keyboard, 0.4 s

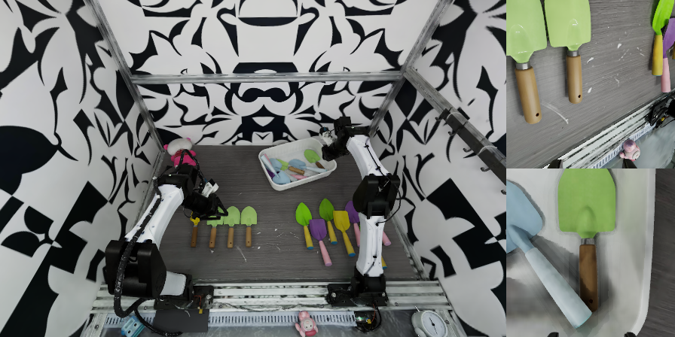R 351 746 673, -3 92 39, 92 -12 36, 40. L -117 712 355, 63 77 -1, 77 -63 1, 38. Camera 884, 0 78 63, 100 0 0

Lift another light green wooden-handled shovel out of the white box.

R> d2 f46 w19 k3 j1
